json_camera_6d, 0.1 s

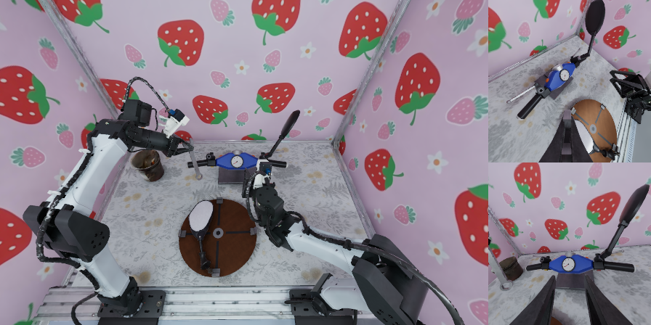R 29 32 691, -21 -71 68, 96 -1 29, 40. L -190 -52 683, 72 13 69, 61 37 -70, 7. Camera 802, 0 -63 -77
{"right": {"position": [0.029, 0.032, 0.691], "rotation": [0.198, -0.709, -0.677, 0.957, -0.008, 0.288], "gripper": 0.040}, "left": {"position": [-0.190, -0.052, 0.683], "rotation": [0.348, -0.919, -0.187, 0.605, 0.372, -0.703], "gripper": 0.007}}

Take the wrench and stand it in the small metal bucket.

{"right": {"position": [0.045, 0.020, 0.702], "rotation": [0.261, -0.761, -0.594, 0.951, 0.096, 0.295], "gripper": 0.040}, "left": {"position": [-0.225, -0.060, 0.698], "rotation": [0.379, -0.897, -0.228, 0.677, 0.436, -0.592], "gripper": 0.000}}
